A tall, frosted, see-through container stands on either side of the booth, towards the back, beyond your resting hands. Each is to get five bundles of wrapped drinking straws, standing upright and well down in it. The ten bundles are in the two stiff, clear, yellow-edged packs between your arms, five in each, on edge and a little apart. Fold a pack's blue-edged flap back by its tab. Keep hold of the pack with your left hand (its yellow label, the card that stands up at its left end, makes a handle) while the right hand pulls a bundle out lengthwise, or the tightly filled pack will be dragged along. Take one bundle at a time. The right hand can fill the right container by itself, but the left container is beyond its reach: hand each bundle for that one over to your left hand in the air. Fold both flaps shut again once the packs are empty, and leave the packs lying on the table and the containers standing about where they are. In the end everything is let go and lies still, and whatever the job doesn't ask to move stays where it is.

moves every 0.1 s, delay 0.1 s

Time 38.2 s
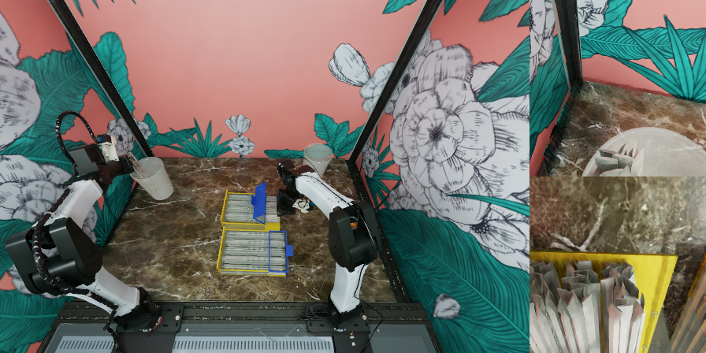C550 R516680350475597501496500400026 L366641392490546588598490516009

L496513500505499503500
L497509501504500502500
L493509500503500500500
L489512498502500497500
L490515497500500496500
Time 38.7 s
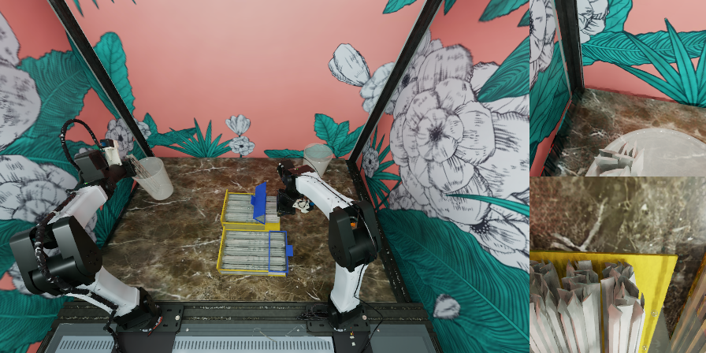C550 R516680350475597501496500400026 L365644393489540591598492515009

L495517497499500496500
L501515498498500496515
L503513498498500497515
L502513498498500497510
L502513498498500497500
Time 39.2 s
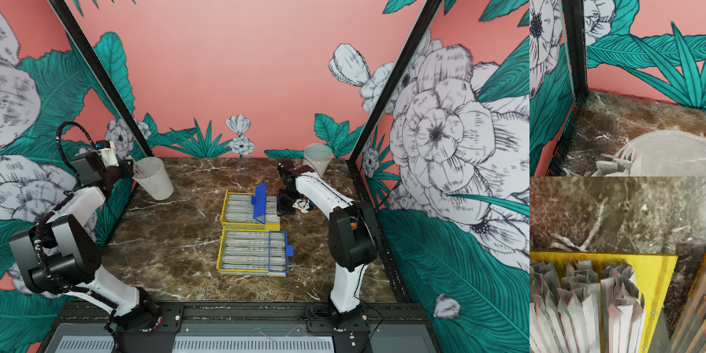C550 R516680350475597501496500400026 L362644392489539591598491515022

L502513498498500497500
L501510498498499498500
L501482499
L501453500501500500500
L501437491499500501500
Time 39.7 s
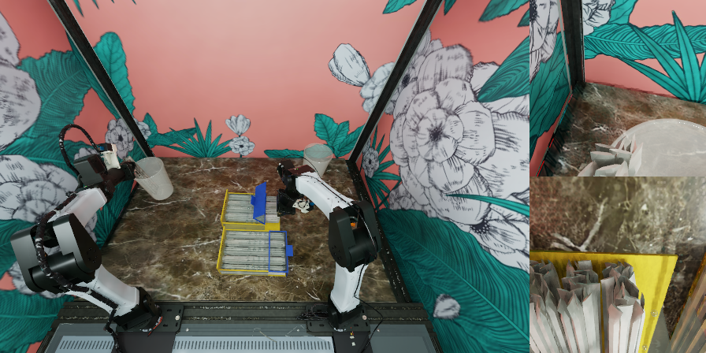C550 R516680350475597501496500400026 L363646392491542590598488516022

L502429480498501503500
L515454465493502502500
L523477456490503502500
L530495453487504502500
L525504464488503502500
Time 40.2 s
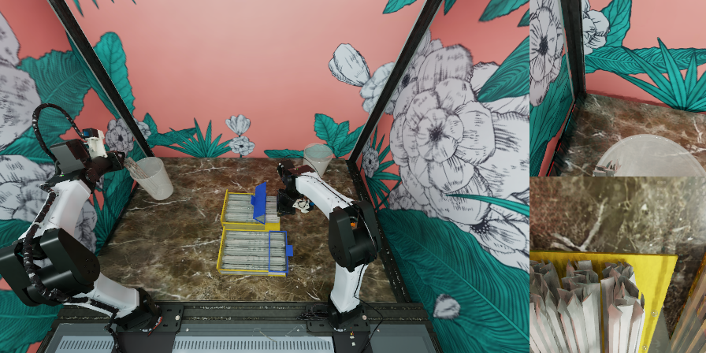C550 R516680350475597501496500400026 L366629384491544589598490515022

L530512472488503501513
L537515479489503502513
L544517480489502502507
L534508482492501502500
L531504481493500503500
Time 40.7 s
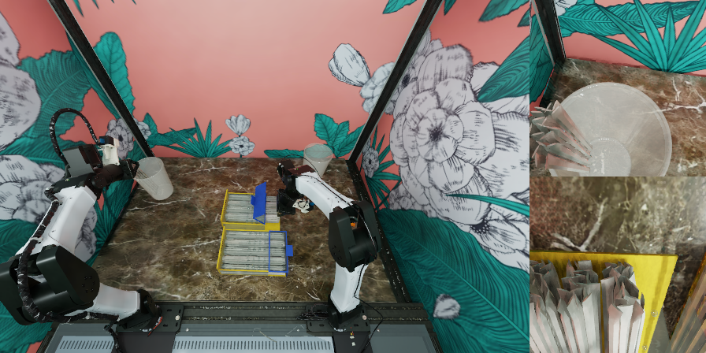C550 R516680350475597501496500400026 L379635378496555584599491510034

L530505481493499503500
L536509479491499503500
L531507482493499502500
L528507481492498502500
L528509480492497502500
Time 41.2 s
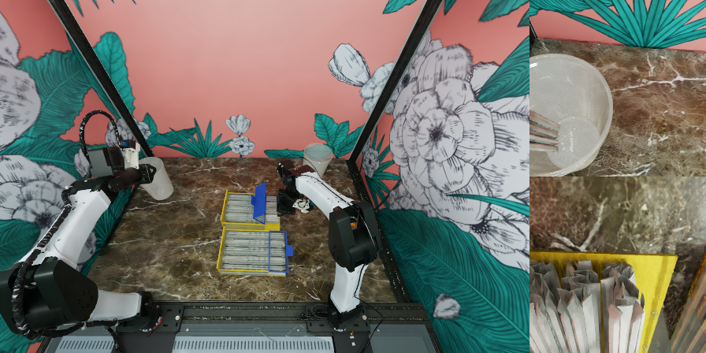C550 R516680350475597501496500400026 L395639375499561579600494506034

L534510478491498503500
L528508480493499502500
L525509480492498503500
L525511481492497503500
L531515480490497503500
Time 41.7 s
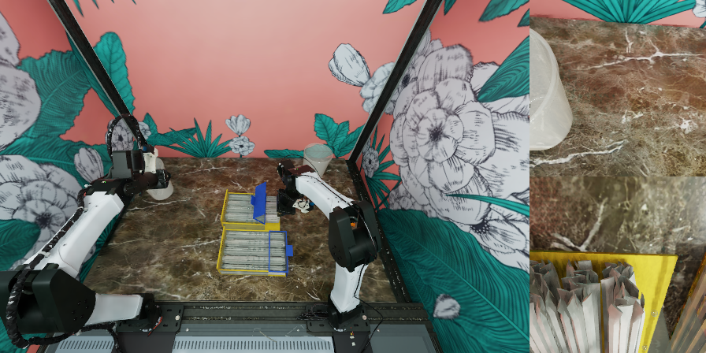C550 R516680350475597501496500400026 L409644371500568574600495504034

L526513482491498503500
L524512482491497503500
L525512483491497503500
L532513483490498504500
L524510486492498504500
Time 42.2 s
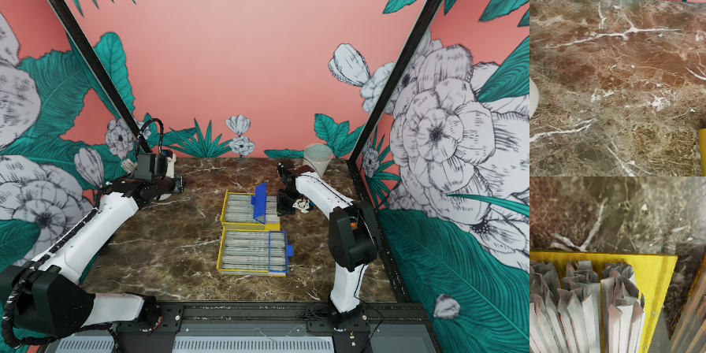C550 R516680350475597501496500400026 L423648367502573568600496501034

L521509487492497504500
L522506488493497504500
L529508488492498504500
L524507489493498504500
L520511489492498504500
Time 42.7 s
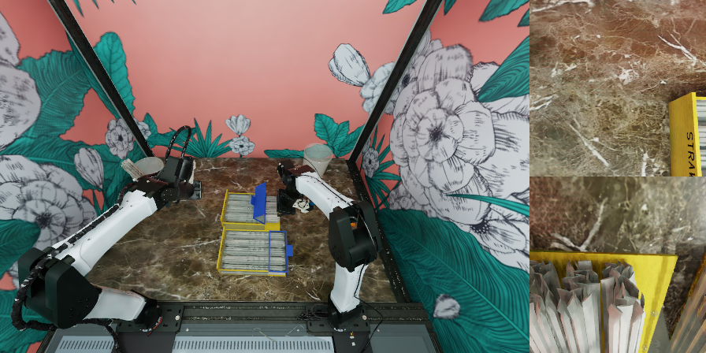C550 R516680350475597501496500400026 L440656363504580560600497497034

L519514489491497504500
L524517489490499504500
L521514490491499504500
L515512490492499504500
L511508492493498504500
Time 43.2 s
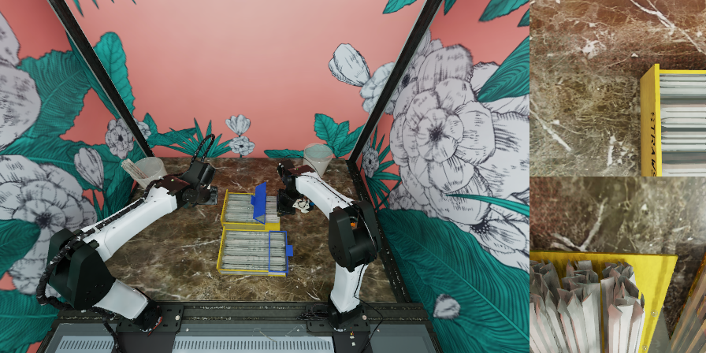C550 R516680350475597501496500400026 L449663360504586551600497496034

L510507492494499504500
L509506493494499504500
L506505492494500504500
L504502493495500504500
L503501493496500504500
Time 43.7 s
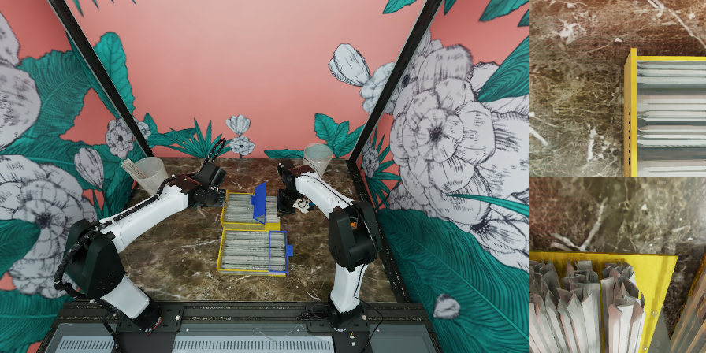C550 R516680350475597501496500400026 L455668359504589546600498496034

L504501492496500504500
L504502492495500504500
L503502493495500504500
L501500493496500504500
L499499493497500504500
